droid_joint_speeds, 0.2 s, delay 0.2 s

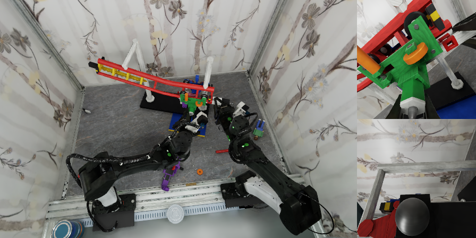R joints 21 50 29 23 8 92, 331 -205 293, 98 21 1, 0 3 -100, 19. L joints -69 97 61 33 -52 34, 291 -80 283, 96 -29 -3, -25 -75 -61, 25. Camera -129 -4 961, 50 -3 -86, -10 -99 -2

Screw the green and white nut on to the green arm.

[0.05, 0.01, -0.01, 0.04, 0.08, -0.05, 0.96, 0.01, 0.00, -0.01, 0.01, 0.02, 0.67, 0.89]
